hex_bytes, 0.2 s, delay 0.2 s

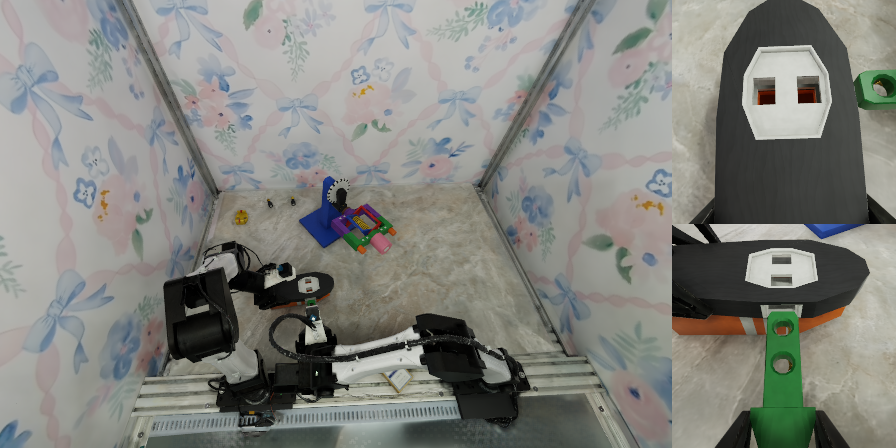R -54 786 253, -14 57 81, 99 1 17, 37. L -150 792 370, 68 72 14, 18 2 -98, 74. Camera 859, 1 78 62, 100 -1 0

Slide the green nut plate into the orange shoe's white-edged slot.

7F27F57E98037FC7FDFFF800800800800800800A56
